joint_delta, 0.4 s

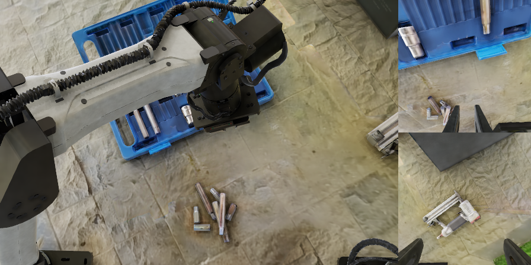R joints -41 90 111 -87 -18 -36, 277 -482 322, 48 -2 -87, -3 -100 1, 94. L joints -51 118 98 -65 6 -64, 247 -25 98, -3 -14 -99, 22 -97 13, 18. Camera -1 -2 716, 35 4 -94, 2 -100 -4

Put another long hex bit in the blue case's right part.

L345416355503461475503
